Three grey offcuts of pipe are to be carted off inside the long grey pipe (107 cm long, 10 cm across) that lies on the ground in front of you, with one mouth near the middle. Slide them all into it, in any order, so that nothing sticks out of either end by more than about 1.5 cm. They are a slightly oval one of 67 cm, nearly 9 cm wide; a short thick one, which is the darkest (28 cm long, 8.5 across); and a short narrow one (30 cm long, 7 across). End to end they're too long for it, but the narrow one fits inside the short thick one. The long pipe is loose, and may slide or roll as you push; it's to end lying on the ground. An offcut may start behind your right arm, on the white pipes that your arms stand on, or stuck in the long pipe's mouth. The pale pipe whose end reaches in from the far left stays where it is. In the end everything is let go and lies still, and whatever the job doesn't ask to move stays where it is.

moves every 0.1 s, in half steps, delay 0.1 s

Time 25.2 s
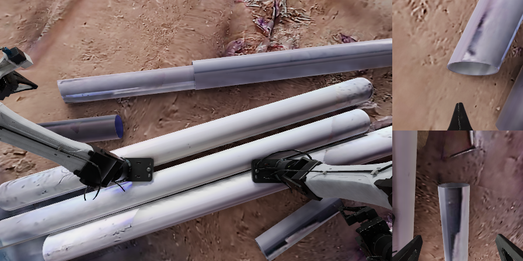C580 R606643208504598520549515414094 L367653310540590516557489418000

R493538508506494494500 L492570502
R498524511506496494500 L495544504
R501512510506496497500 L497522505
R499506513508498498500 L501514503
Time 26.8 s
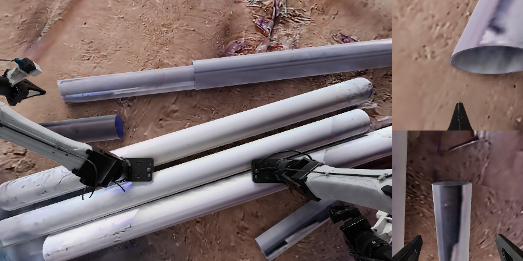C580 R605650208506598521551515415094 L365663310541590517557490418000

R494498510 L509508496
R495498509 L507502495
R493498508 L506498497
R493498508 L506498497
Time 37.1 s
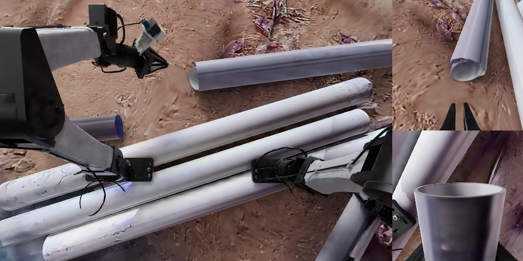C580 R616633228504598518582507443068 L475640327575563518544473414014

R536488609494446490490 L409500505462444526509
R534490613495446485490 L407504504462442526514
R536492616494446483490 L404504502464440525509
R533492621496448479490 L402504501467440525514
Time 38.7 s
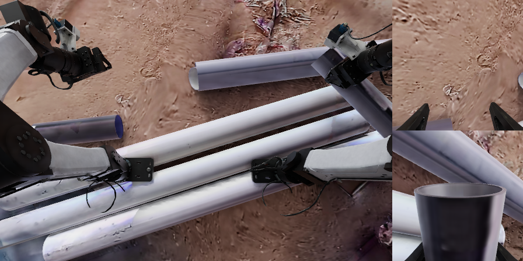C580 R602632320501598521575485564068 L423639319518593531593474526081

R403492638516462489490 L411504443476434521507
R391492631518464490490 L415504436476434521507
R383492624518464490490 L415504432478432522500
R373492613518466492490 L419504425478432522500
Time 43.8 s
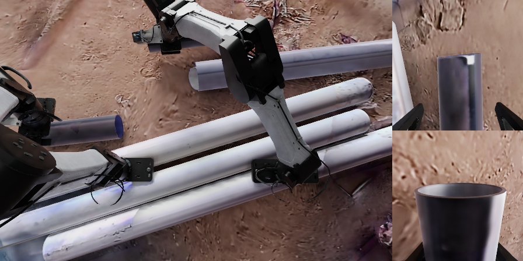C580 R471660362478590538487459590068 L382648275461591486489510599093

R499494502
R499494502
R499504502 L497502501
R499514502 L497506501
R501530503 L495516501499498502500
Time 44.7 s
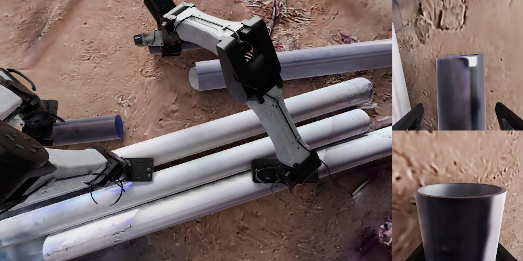C580 R471665362477590538487459590068 L382652274462591484488512599093

R498512503 L492560498
R499508502500500500523 L490554501504498505500
R500508500498500499523 L490548506506500506500
R500508500498500499520 L491534504504500505500
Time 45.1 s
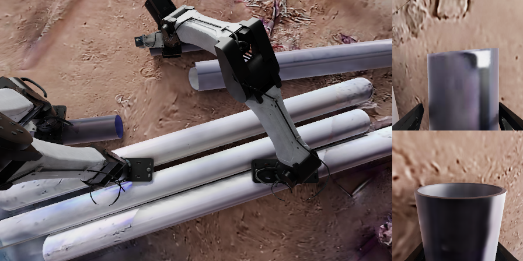C580 R471666362477589539487458590079 L383662273463591483487513598093

R500510496 L490522506504500505500
R499510495 L490510506
R499510495 L494506503
R499496486 L497504501
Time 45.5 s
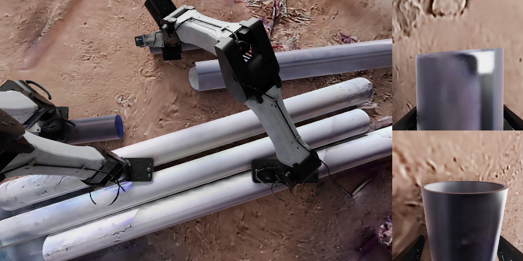C580 R471666363478589540488457589089 L381665274461591484487511598093

R500482479 L501506498
R505446464495498501500 L502506497500500500460
R510408448494498503500 L502506497498500499460
R518366438495500509505 L504506498501500498460
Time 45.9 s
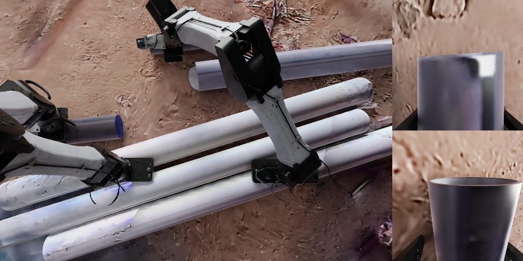C580 R473666361480590538487459590089 L381665274460590485486511598084

R526346436495504513504 L504506498501500498460
R538356427491508516500 L504506498499502497460
R547374421486510515500 L503506499
R563400416480512518500 L503506499
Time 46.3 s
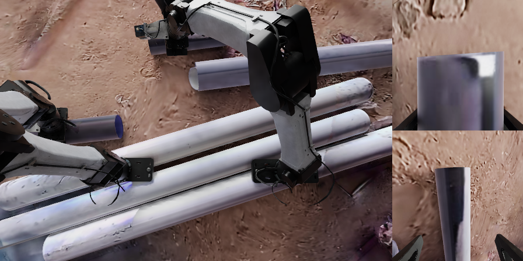C580 R479642354476588542491455589093 L381665274460590485486511598084

R574414418476512521500 L503506499
R596428427473516526500 L503476499
R607434435473520530500 L504444498
R611442433474520533500 L502414501
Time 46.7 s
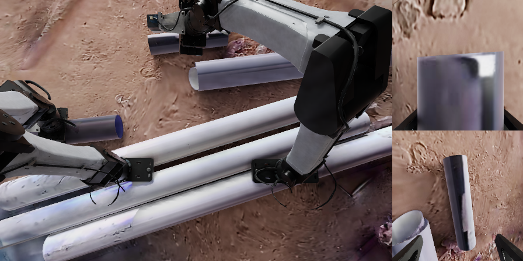C580 R492628346472587540502459591093 L382664273461591484486511598084

R607444433473518535500 L497392505
R603444431473516538500 L496420507
R599444430472516539500 L505458499
R599448426471514541500 L511488493495502493490
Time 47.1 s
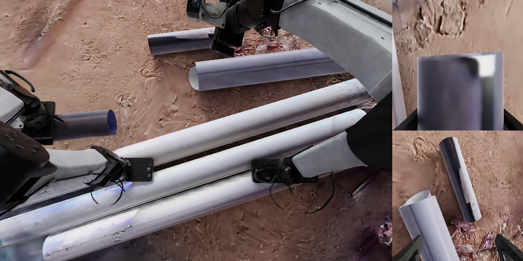C580 R514618340465585539521467592093 L380651275458590486486509599084

R596448424470514540500 L509494496497502494490
R594450423470512540500 L502492501
R591450419470508540500 L497490505
R585454418471506541500 L496490507
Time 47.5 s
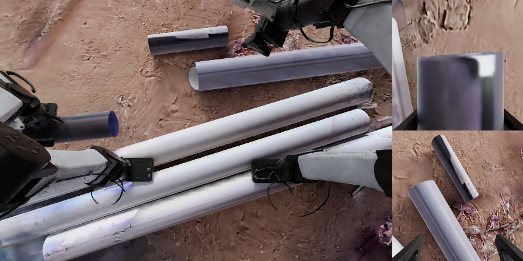C580 R536608336457582539539478589093 L382652273461591484486512598084

R576454417471504541500 L494490506
R547458428476500537500 L494490506
R521456440483496534500 L495490509
R491466453488490528500 L495490509
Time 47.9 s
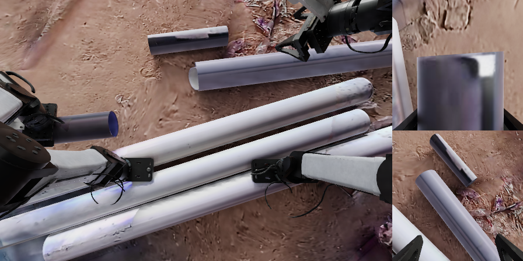C580 R554603329452579537551491586093 L382652273461591484486512598084

R476474463491490523500 L495490509
R471480471493490519500 L495490509
R475480476494492518500 L495490509
R477480480495494516500 L495490509
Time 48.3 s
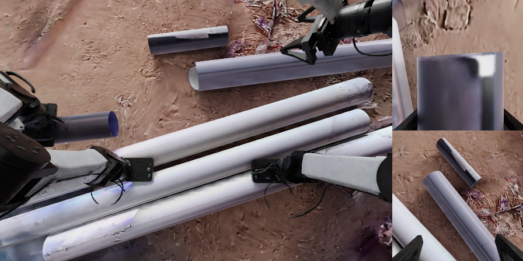C580 R554602326447578534549496587093 L382652273461591484486512598084

R479480481495496516500 L495490509
R480482483496496514500 L495490509
R480482483496496514500 L496492507
R480482483496496514500 L500494504
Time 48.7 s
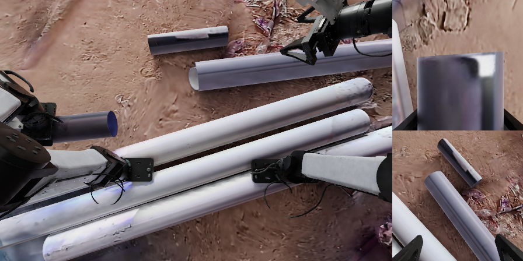C580 R554602326447578533549496587093 L381651273461591484487512598084

R480482483496496514500 L501496503
R480482483496496514500 L501496503
R481482484496496511500 L498496503
R485484489497496510500 L498496503
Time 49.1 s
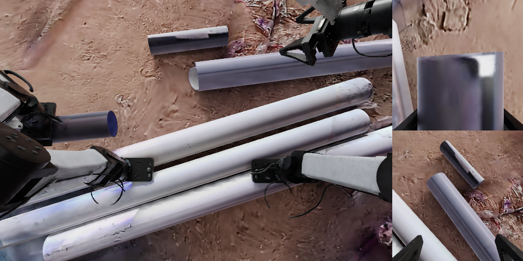C580 R553601325444577532548499588093 L381651273461591484487512598084

R491488492499498506500 L498496503
R494494494 L498496503
R496498495 L498496503
R498498496 L498496503
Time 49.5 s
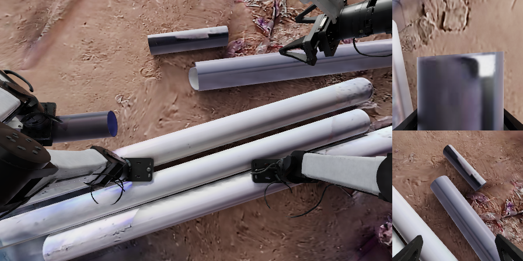C580 R552600324442576531547500588093 L382651273461591484487512598084

R498498496 L498496503
R498498496 L499496502
R497498498
R497498498
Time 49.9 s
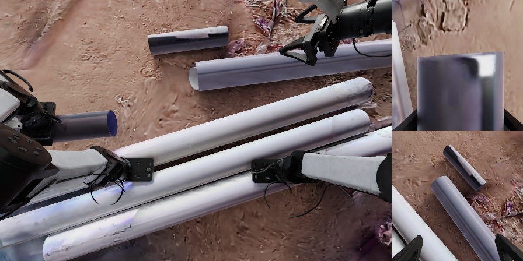C580 R552600324442575531547500588093 L381650274461591485487511599084

R497498498
R497498498
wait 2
L499494509500506500490
L499486518501514498490
L501478542500532496490
L504474560501546494490
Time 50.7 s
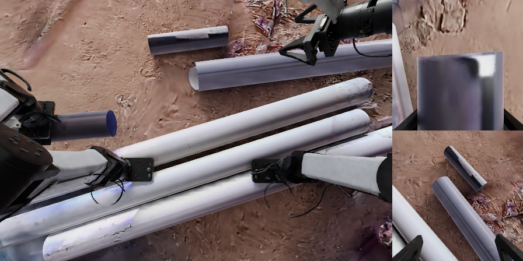C580 R552599324441575531547501588093 L381649275461591486490511599084

L511478576501560491490
L516484584500566488490
L522492585498570487490
L527496588496572486490
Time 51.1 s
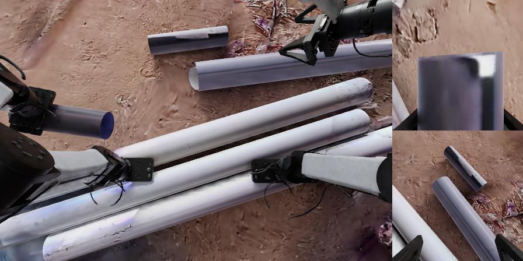C580 R552599324441575531547501588093 L381644285461592498516509598084

L536506586494574487490
L541512584492574486490
L547514581492574486490
L548512579492572486490
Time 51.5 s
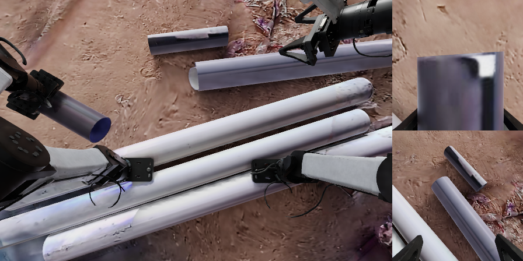C580 R552599324441575531547501588093 L385643298467594510550508586084

L554512578492572486490
L559514577491572488490
L567516572491574488490
L573516566490574489490
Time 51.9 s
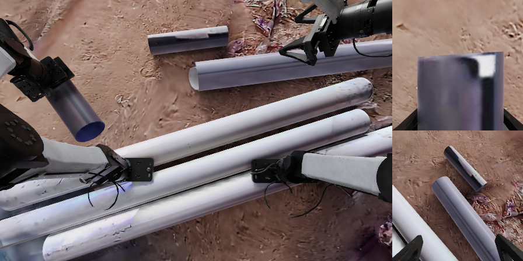C580 R552599324441575531547501588093 L392642311476595517577508564084

L576516561490574489490
L578514557490572489490
L584516551487572490490
L587516546487572490490
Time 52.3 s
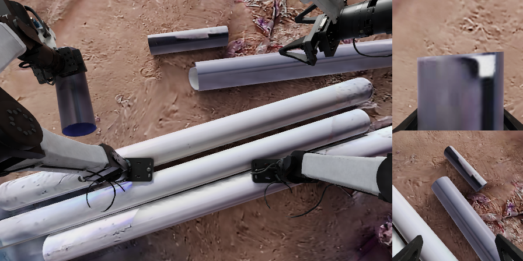C580 R552599324441575531547501588093 L402642321486597521594507533084

L592518537486572492490
L593516531486572492490
L595518523485572494490
L598516518485572494490
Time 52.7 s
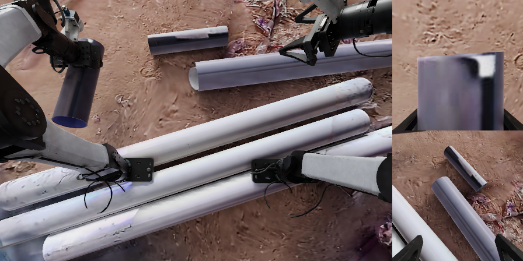C580 R552599324441575531547501588093 L414642328495598520600506497084

L598518511484572495490
L599516505484570495490
L599518498483570497490
L597518492483570497490
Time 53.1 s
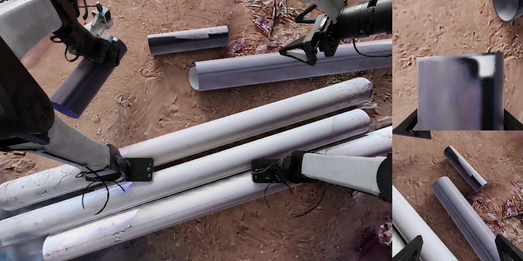C580 R552599324441575531547501588093 L428642331501599516592506462084

L597518485484570500490
L595518479484570500490
L594518474483570502490
L592520470483570502490
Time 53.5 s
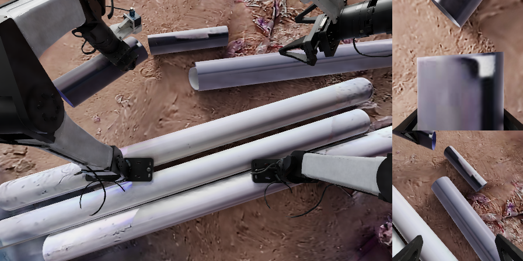C580 R552599324441575531547501588093 L443642331504599511574505432084

L587522466484570504490
L584524459484570504490
L582532455485568505490
L576538454486566508490
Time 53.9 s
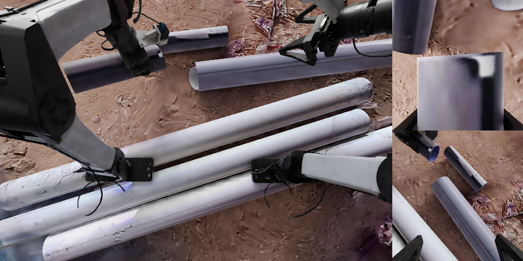C580 R552599324441575531547501588093 L457643328505600506545503411084

L568554459486552508490
L562568462486542508490
L547574472489524507490
L540570479491512507490
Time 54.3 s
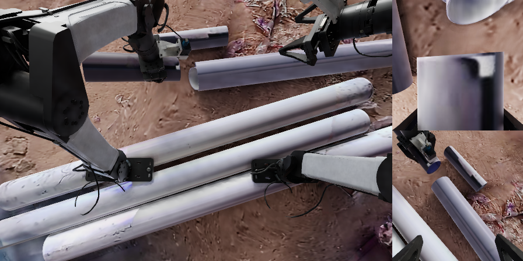C580 R552599324441575531547501588093 L469647324504600502520501402084

L529558487493504505490
L525548489495502504490
L517540487494500503490
L513534486494498503490
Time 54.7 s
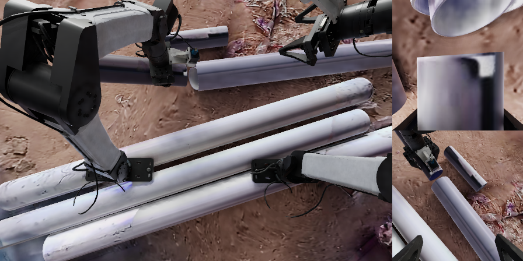C580 R552599324441575531547501588093 L474653324503600501515501401084

L506530485494498503490
L503528483493498505490
L502526485494498503490
L501526482493498505490
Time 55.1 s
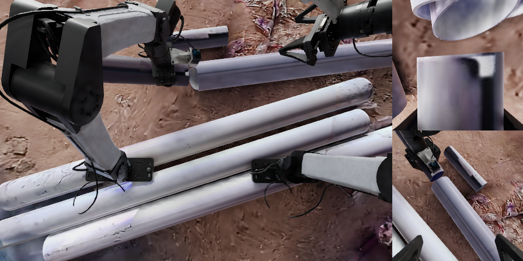C580 R552599324441575531547501588093 L475654324503600502515501401084

L501526482493500505490
L499526481491500504490
L499526481491500504490
L499526481491500504490
L499524481491500504490
L499524481493500505490
L499524481493500505490
L499524481493500505490
L501524482491500504490
L502526480491500504490
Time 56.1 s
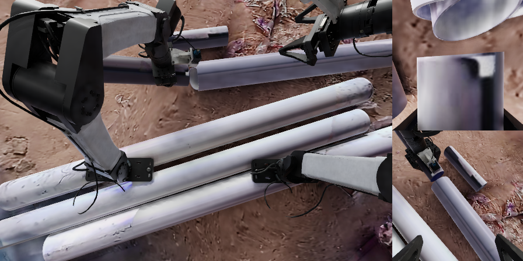C580 R552599324441575531547501588093 L475654324503600502516501401084

L502524480492500502490
L504524481493498500490
L508526479493498500490
L513528478493498500490
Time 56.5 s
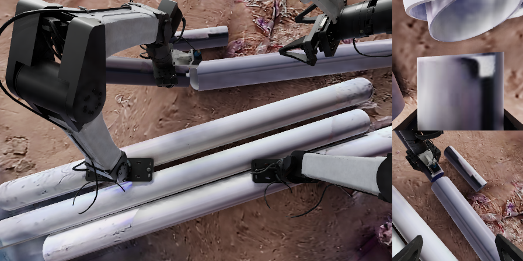C580 R552599324441575531547501588093 L476655324503600501515501401084

L514528476490500501490
L515526479490498501490
L516524481493498500490
L520518486493498500490
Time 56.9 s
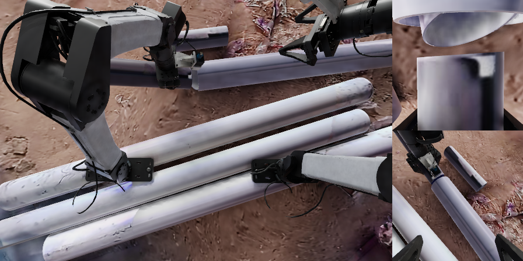C580 R552599324441575531547501588093 L478657323502600500515500401084

L525516489
L528514491493498500490
L531512495
L531508495495498497490
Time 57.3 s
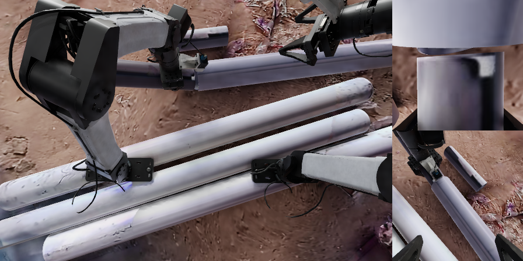C580 R552599324441575531547501588093 L481658322502600499515499401084

L534508494497498494490
L540506495498500487490
L546506497499502481490
L550508497499504474490
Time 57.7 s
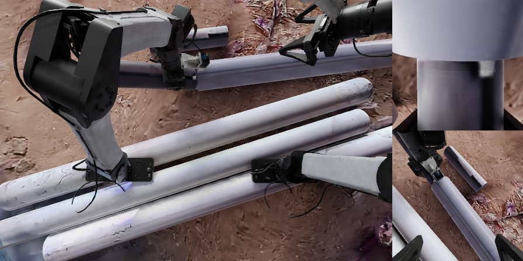C580 R552599324441575531547501588093 L481658322501600499518499402084

L558508497500504468490
L561514499502504462490
L567518500502504453490
L572522500504506449490
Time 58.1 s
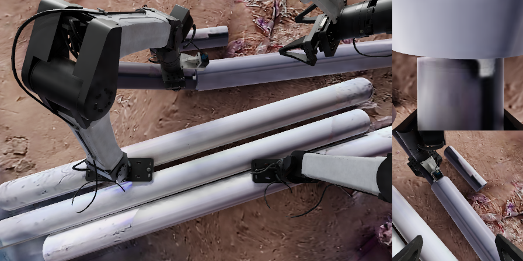C580 R552599324441575531547501588093 L481658322503600499520498402084

L579522504505508447490
L579516507506510450490
L583516509507510453490
L583512509507512456490
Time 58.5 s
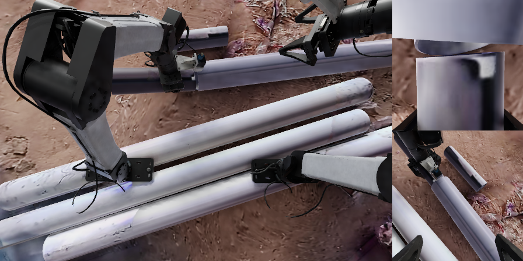C580 R552599324441575531547501588093 L481660321511599499522497402084

L574510509506510462490
L563506507504510470490
L555506505504510474490
L556506503504508474490
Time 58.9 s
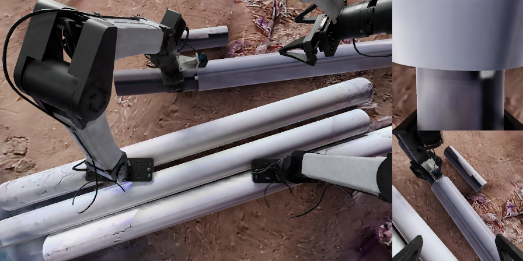C580 R552599324441575531547501588093 L484661322518598501521497402084

L556506503504508474490
L556506503504508474490
L556506503504508474490
L556506503504508474490
L555506505504508474490
L554506504504508474490
L555504505504508474490
L555504505504508474490
L500500500500500500490
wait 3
L504496500
L506490501499502502490
L507478504500504504490
L510466506500506507490
L511456509502506508490
L507452509501506510490
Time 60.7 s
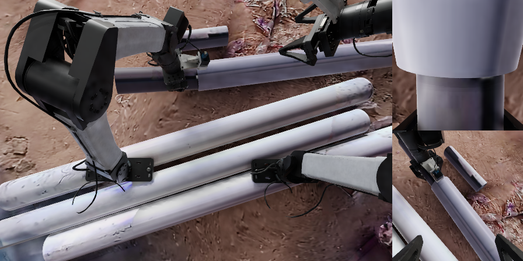C580 R552599324441575531547501588093 L486659323517599501518498402084

L500452504499504509490
L503446506
L512446512503500495490
L520450517505500487490
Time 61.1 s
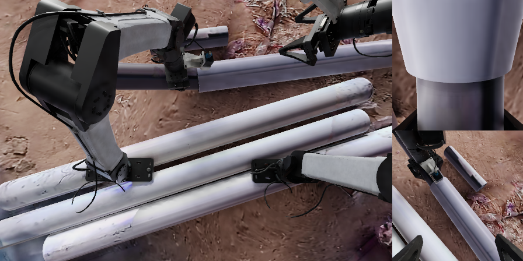C580 R552599324441575531547501588093 L486656322511599499516497401084

L527458518507500481490
L533464519508500475490
L542470520509500468490
L548476517509500461490
L556482519510500455490
